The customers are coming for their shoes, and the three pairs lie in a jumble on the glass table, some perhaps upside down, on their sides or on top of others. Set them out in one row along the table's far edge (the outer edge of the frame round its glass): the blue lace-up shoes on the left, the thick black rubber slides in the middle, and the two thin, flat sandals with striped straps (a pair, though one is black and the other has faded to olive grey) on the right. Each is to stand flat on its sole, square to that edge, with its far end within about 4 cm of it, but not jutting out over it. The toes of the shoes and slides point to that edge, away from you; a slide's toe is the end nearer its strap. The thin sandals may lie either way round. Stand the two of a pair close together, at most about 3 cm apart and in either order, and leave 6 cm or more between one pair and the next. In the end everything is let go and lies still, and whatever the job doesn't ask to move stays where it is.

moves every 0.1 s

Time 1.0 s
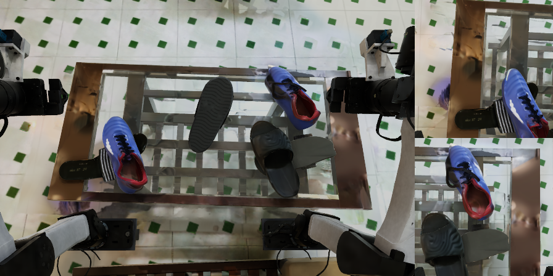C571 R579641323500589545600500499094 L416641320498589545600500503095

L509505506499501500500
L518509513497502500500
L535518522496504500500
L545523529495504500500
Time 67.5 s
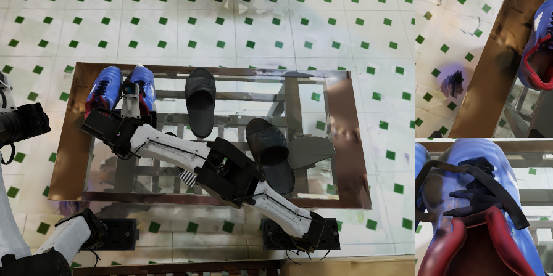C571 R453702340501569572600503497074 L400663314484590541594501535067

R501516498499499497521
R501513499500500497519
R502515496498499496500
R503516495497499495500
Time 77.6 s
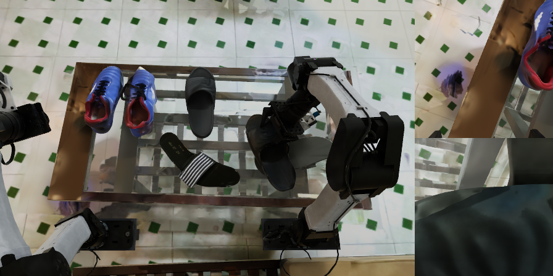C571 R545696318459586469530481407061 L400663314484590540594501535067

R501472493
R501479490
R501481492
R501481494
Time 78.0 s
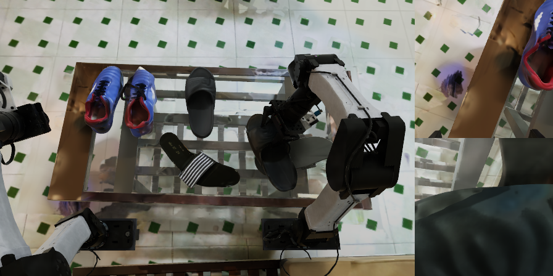C571 R545694317459585467530479407061 L400663314484590540594501535067

R501482495
R501484496
R501489497
R501495498
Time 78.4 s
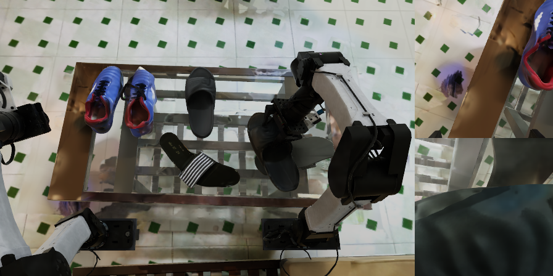C571 R545690316459586468530480407061 L400663314484590540594501535067

hold
hold
R500502501
R500501502
R500502501
R500501501
hold
R500501501
R500501501
R500501501
R500501501
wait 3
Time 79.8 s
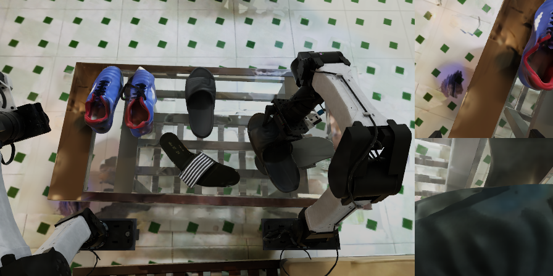C571 R545689315459586468530480407061 L400663314484590540594501535067

hold
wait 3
R497497509500502500490
R493493519500504501490
R486488537500508502490
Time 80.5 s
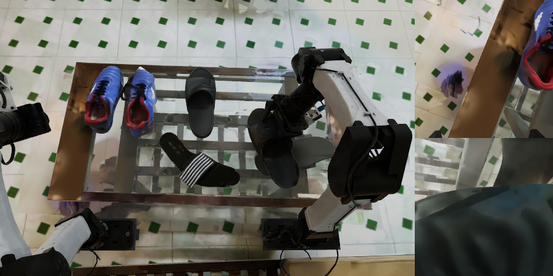C571 R545688320459587472529484406061 L400663314484590540594501535067

R480486547498511503490
R471490554496515505490
R466493557495518506490
R463502556493520508490
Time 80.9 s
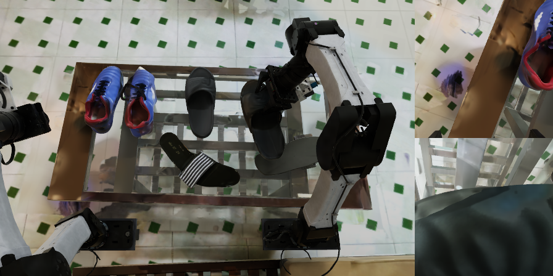C571 R538684340453586481518488402061 L400663314484590540594501535067

R462510555493520509490
R466517546492518509490
R468521542494516509490
R474518532496512508490
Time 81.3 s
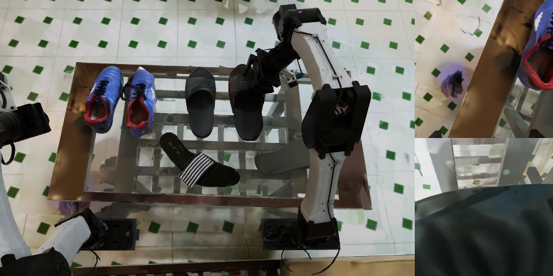C571 R530689355446583485503484401061 L400663314484590540594501535067

R478515525497510507490
R484508516498506505490
R488504511499504504490
R491503507499503504490
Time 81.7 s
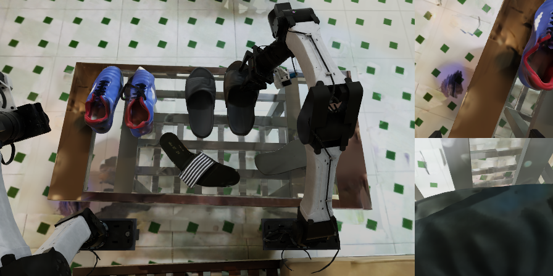C571 R528691359443581487498483401061 L400663314484590540594501535067

R492503505499502504490
R493504504499501504490
R493504504499501503490
R494504503
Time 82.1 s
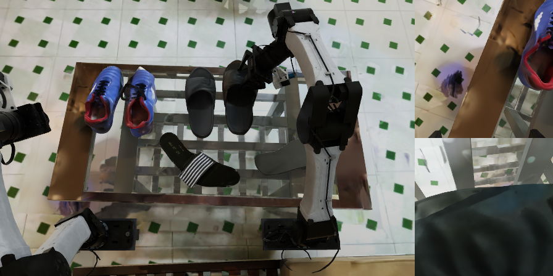C571 R527692359442580488497483402061 L400663314484590540594501535067

R496503502
R497501501
hold
hold
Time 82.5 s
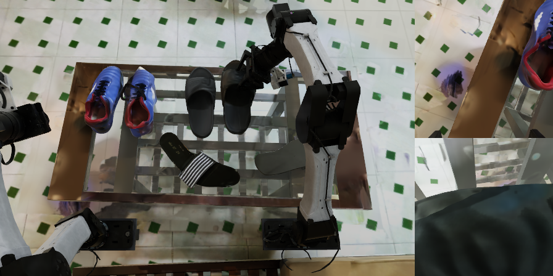C571 R526692360441579488497482402061 L400663314484590540594501535067

hold
hold
R501511500
R501521500
R501528500
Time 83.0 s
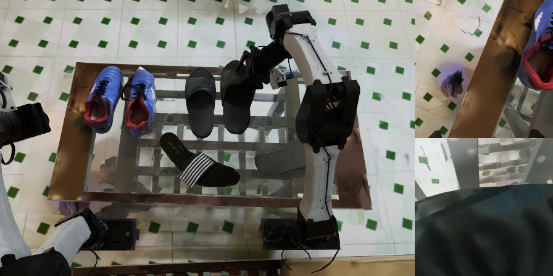C571 R526694360440579488497483402061 L400663314484590540594501535067

R501530499
R500526500
R501522500
R501515500
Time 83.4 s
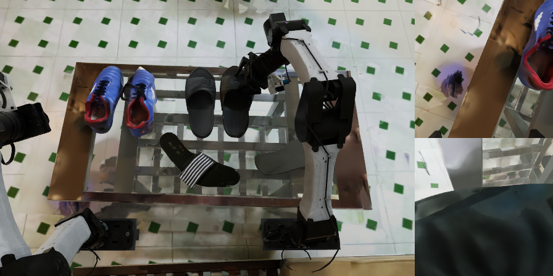C571 R526701361440579488497483402061 L400663314484590540594501535067

R501510499
R501507498
R501506496
R502506495
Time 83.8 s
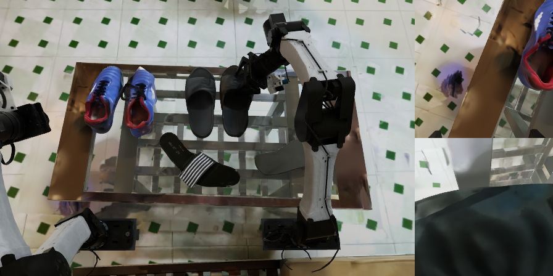C571 R525702361440580489497484401061 L400663314484590540594501535067

R502506495
R501504496498500499529
R501502499499500499529
R501501499499500499525
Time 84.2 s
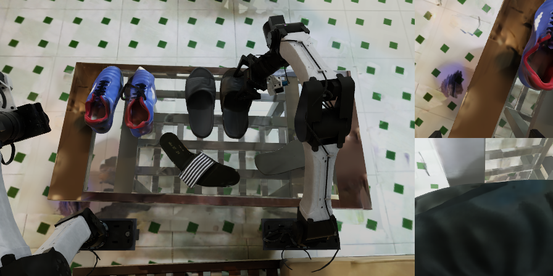C571 R525703360440579488497483402088 L400663314484590540594501535067

R501501499
R501501499
R501501499
R501501499
R501502499
hold
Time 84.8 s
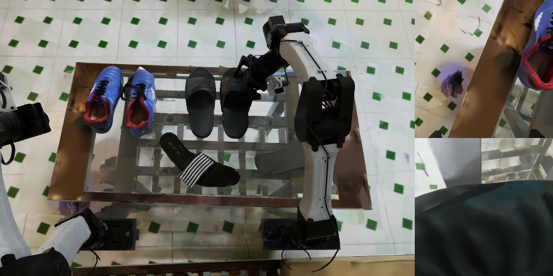C571 R525703360440579487497482402088 L400663314484590540594501535067

hold
hold
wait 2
R507492502 L506503511501504500527
R512484504 L512505521503509500527
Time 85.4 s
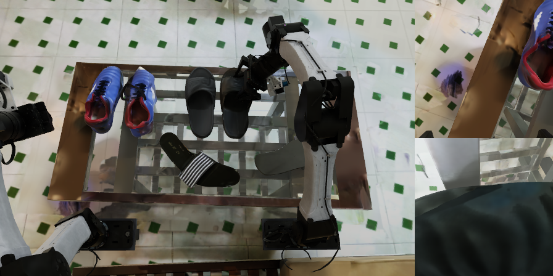C571 R526703360441580487497481402088 L401663315485590541594501533086

R520473506 L527510540505516500514
R525467505 L537514553508522501500
R534464499508493498500 L551515561510526501500
R538462491514487496500 L557514562512528500500
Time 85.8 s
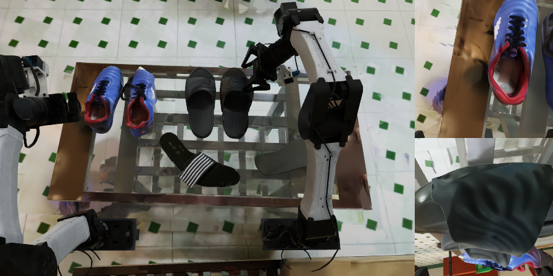C571 R532694363442581490498486401088 L415669328495589545600500510093

R539461482523478492500 L565512558514528500500
R538451479532472490500 L569511554514528499500
R539446478537467488500 L576511545514528498500
R540449480539465486500 L579511540514527497500
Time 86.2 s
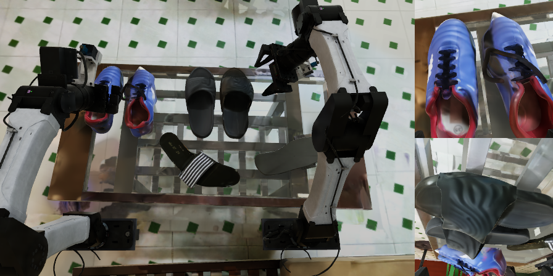C571 R542682355451587496522508403088 L438675341512585551598499479093

R541458480539464484500 L582511530514527496500
R542465479537463481500 L584511524514527495500
R542467479536462479500 L585510516513527495500
R542467480536462477500 L587509510513526494500
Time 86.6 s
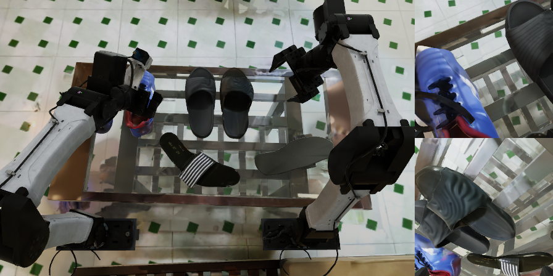C571 R553672345465593509555528422088 L465682344529580552588499452093

R542470478535462474500 L587509500512526494500
R542472476533462472500 L586509493512526493500
R542474475531462470500 L584509485511525492500
R542476476529463468500 L583509480511525492500
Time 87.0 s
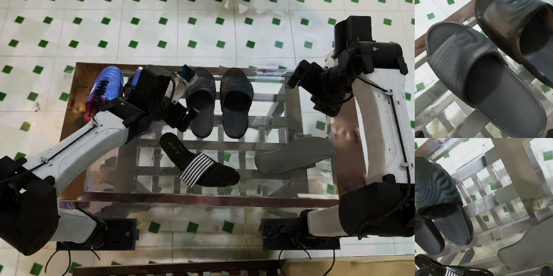C571 R563666333482595524585527454088 L491687338547575546571499430093

R538480478525466469500 L581509472510525491500
R535483482522470470500 L580508467510525491500
R528486489518476475500 L576507460509525490500
R523489494515481479500 L573507455509525490500
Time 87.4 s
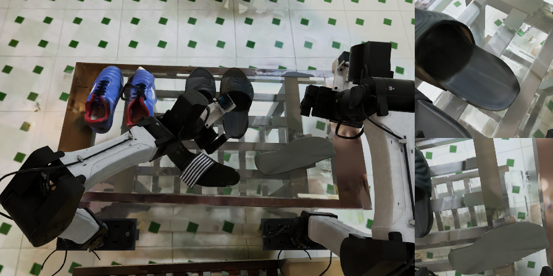C571 R572663324497594535598509483088 L514693324562570535550500413093

R515490502512487486500 L567507449508525489500
R511491506510492491500 L564507445508524489500
R507491509509496495500 L557507451507521490500
R506492508508498496500 L552507459506518490500
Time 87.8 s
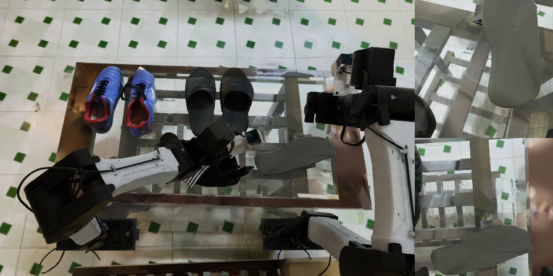C571 R574662323501593537600502491088 L532698305573565521527501404093

R505492508508499497500 L541506478505511491500
R505492507508499498500 L534505491504507492500
R504492507507500498500 L524497501504504493500
R502494505505500499500 L519489504504502493500
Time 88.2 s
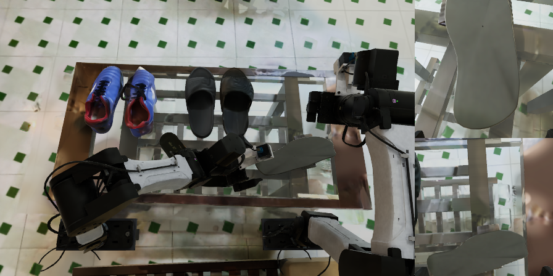C571 R575661324503591542600500492088 L539704300575564517521501402093

R501497504503500500500 L515484503504502493500
R500499502 L513486502503502494500
L512487502503502495500
L512488502503502495500
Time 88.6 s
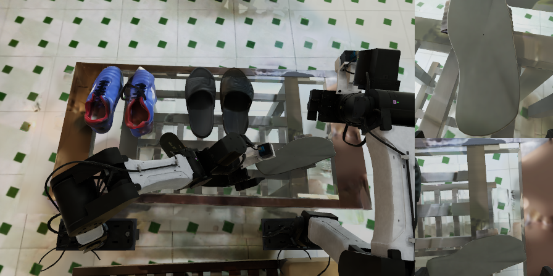C571 R575660325504590544600500492088 L540702301576562518521502402093

L510490501502502495500
L506495500501501497500
L502500499
L501502499
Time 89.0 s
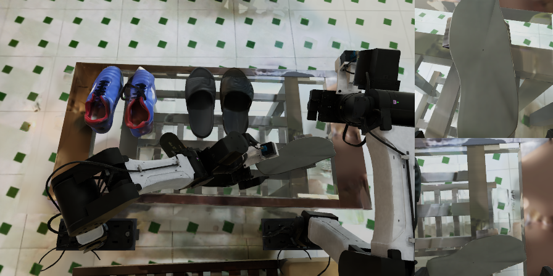C571 R575660325504590544600500492088 L542700301579559518520503402093

hold
hold
hold
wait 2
L508505502500500501500
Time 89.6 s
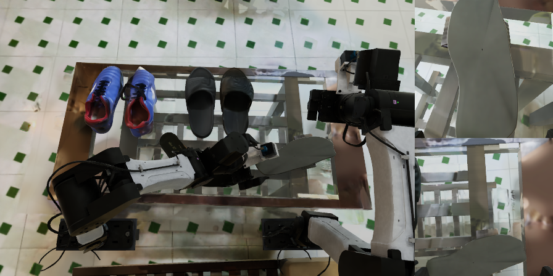C571 R575660325504590544600500492088 L543701301579559518519503402093

L517510503499500502500
L524516505499500503500
L524519505498499504500
L517520505498499504500
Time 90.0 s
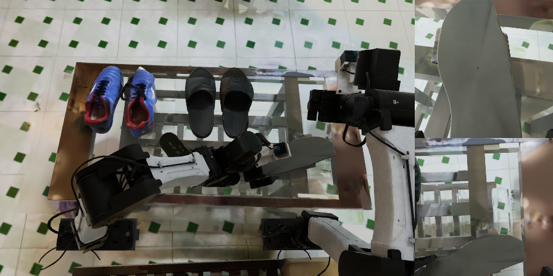C571 R575660325504590543600500492088 L552704302579559516517503402093

L511518505498498504500
L507518505498497504500
L508517504498497504500
L508517504499497503500
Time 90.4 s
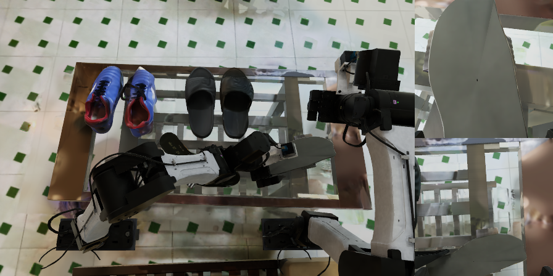C571 R575660325504590543600500492088 L557707303579559515517503401093

L507517504499497503500
L502514504499497503500
L500508504499497503500
L498504503499497502500
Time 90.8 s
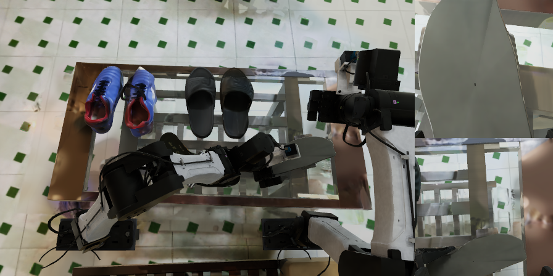C571 R575660325504590543600500492088 L559710304578560515517503401093

L498503502499497502500
L496506502499497503492
L496506502498497503492
L496506501498498502488
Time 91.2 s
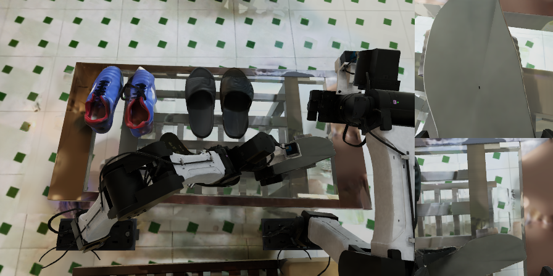C571 R575660325503590543600500492088 L559710304578560517518504402085

L496506500498499502492
L497506499499500502487
L497506498499500502490
L497506498499500502481
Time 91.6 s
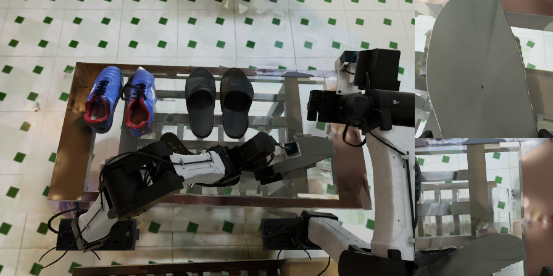C571 R575660325503590543600500492088 L559710305578560517519504402080

L497506498499500502482
L497506499499500502460
L498506499499500502460
L498505498499500502460
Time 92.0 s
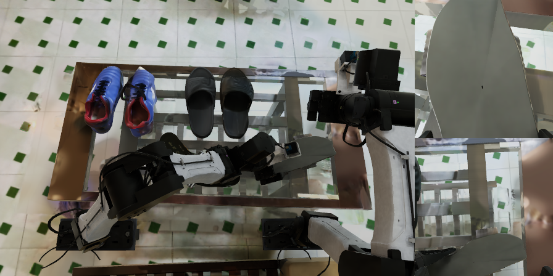C571 R575660325503590543600500492088 L559710305578560517519503402080

L498506498
L498505499
L498505499
L498505499
L498505499
L498505499
L498505498
L498493499
L498482499
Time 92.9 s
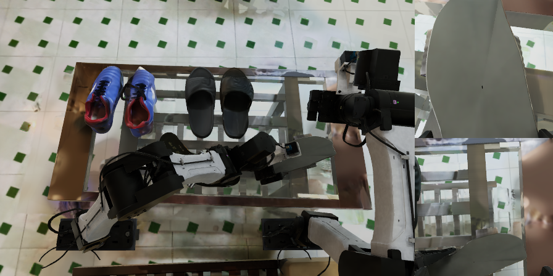C571 R575660325503590543600500492088 L559710305577561517519503402080

L497468507491495496490
L496455515483490490490
L494445524474486483490
L494436534469482477490
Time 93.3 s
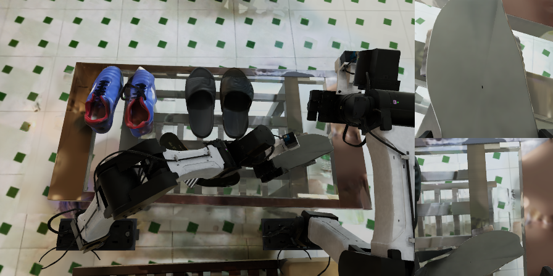C571 R575660325503590543600500492088 L557707306577562511526484405080

L494428542466480473490
L494421545466479471490
L494415545466480469490
L493409544466481468490
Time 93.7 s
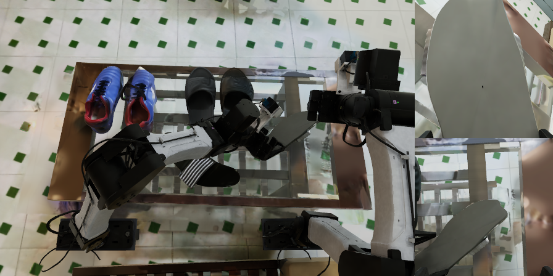C571 R575660325503590543600500492088 L552700318583556507544444429080

L491402541467484466490
L489395540468486465490
R496502506503497505500 L485388537469489464490
R491505511506494510500 L483382535471491463490
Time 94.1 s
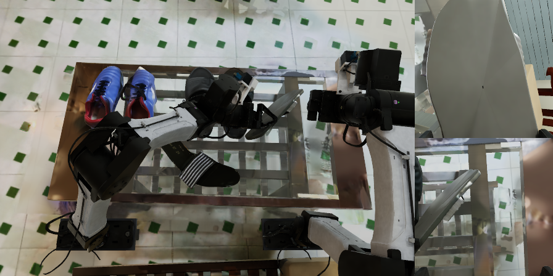C571 R575660325501590544600503492088 L544690331589545506545414474080

R485506520513488518500 L478379531472494463490
R479508527519481523500 L474379528472496464490
R477501529527476526500 L472386521476499467490
R475492530533472526500 L471392515480501471490
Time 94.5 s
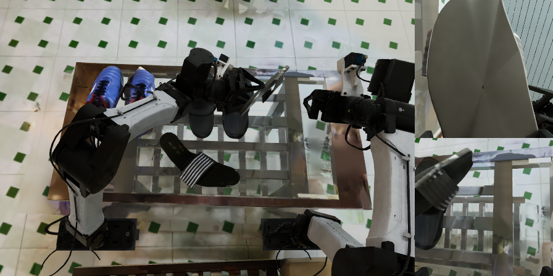C571 R573664330477580556597525504088 L535675342596528504527406519080

R476480524539470523500 L477403507488504475490
R477472518544468521500 L482411502495505479490
R479469509545469517500 L490421497504505482490
R480468502545470514500 L495429494511505485490
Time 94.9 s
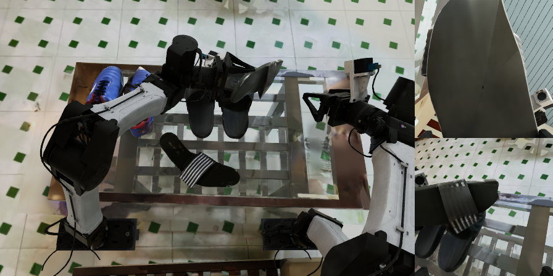C571 R570661334449549571586538535088 L530668345598519501517411542080

R476472502541473509500 L497433494516504487490
R473476503536477506500 L497435496518503488490
R472482507527483503500 L497436497519502488490
R472486510519488502500 L497436498520502488490
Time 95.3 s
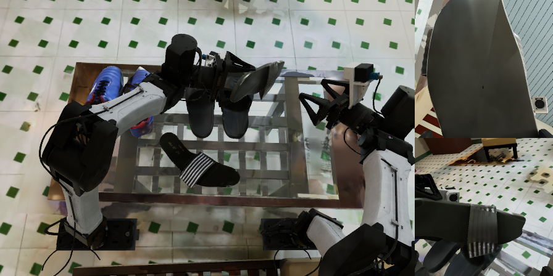C571 R564656336434524571575529559088 L530665344598517499516411543080

R480489508512492501500 L497441498519502488490
R489494505507496501500 L498453499517501490490
R496499502503498501500 L499472500512500494490
R495504500 L500490501506500497490
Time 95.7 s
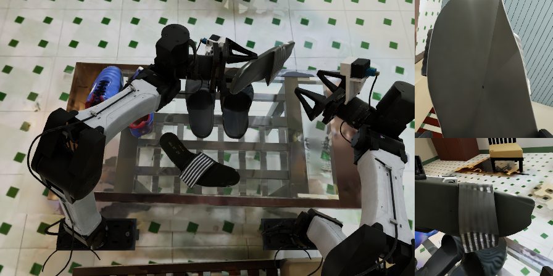C571 R562653338432519571573523564088 L529650343600508499508405529080

R495506499 L501501502
R495507499 L501505502
R496506499 L501506502
R497505500 L500507502
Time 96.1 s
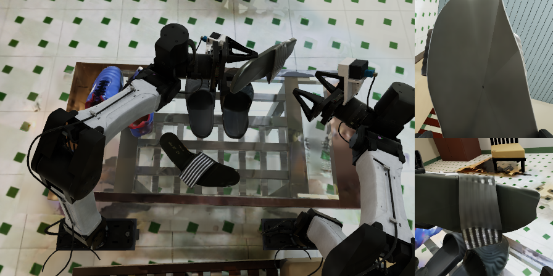C571 R561653338431518570572523565088 L529649343600507499507404527080

R498503500 L500507502
R499502500 L500507502
L500507502
L500507502
L500507502
L500507502
L500507502
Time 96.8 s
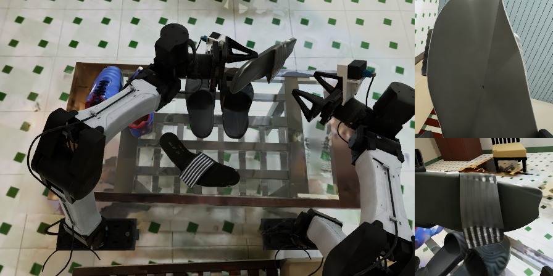C571 R561654338431518570572524565088 L529649343600507499507404527080

L501506501
L500504501
L500503500
hold
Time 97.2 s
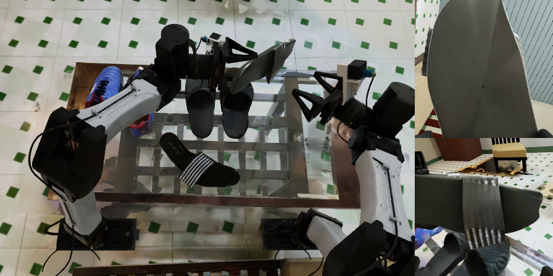C571 R561654338431518570572524565088 L529650344600507499507404527080

hold
hold
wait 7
R493502507501500500500
R485504514
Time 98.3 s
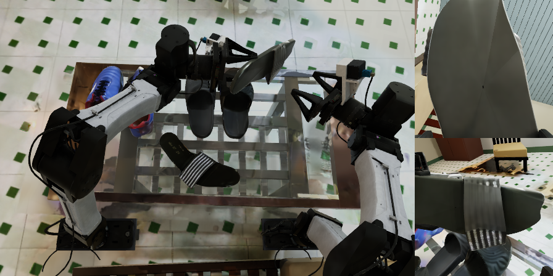C571 R559655338430518569571525566088 L529651344600507499507404528080

R477505522502500501500
R476503528504502501500
R479500530505503501500
R483496530506505500500
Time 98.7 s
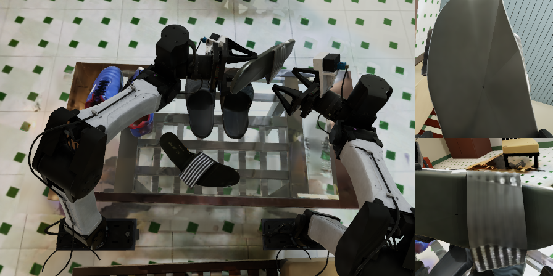C571 R549660344426518565567528569088 L529651344600507499507404528080

R489493526507505500500
R492490523507505499500
R494489521507505499500
R493488520506505499500
